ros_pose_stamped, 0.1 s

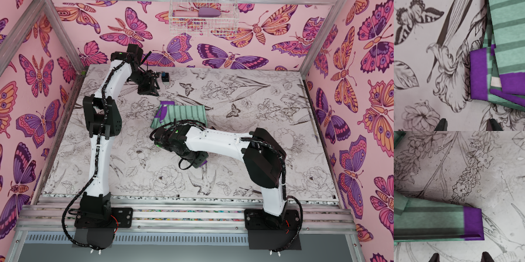R 215 -32 91, 30 -26 -92, -72 -70 -4, 31. L 526 152 92, 15 -49 -86, -98 0 -17, 32. Camera -183 -13 926, 52 -1 -86, 1 -100 2
right_pose: {position: {x: 0.2146, y: -0.0321, z: 0.0911}, orientation: {x: 0.900, y: -0.384, z: 0.195, w: 0.064}}
right_gripper: {position: 0.0308}
left_pose: {position: {x: 0.5261, y: 0.1520, z: 0.0925}, orientation: {x: 0.667, y: -0.696, z: 0.238, w: 0.118}}
left_gripper: {position: 0.0318}

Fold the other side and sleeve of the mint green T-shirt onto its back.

right_pose: {position: {x: 0.2100, y: -0.0401, z: 0.0890}, orientation: {x: 0.901, y: -0.379, z: 0.192, w: 0.088}}
right_gripper: {position: 0.0320}
left_pose: {position: {x: 0.5266, y: 0.1529, z: 0.0890}, orientation: {x: 0.665, y: -0.702, z: 0.229, w: 0.109}}
left_gripper: {position: 0.0320}
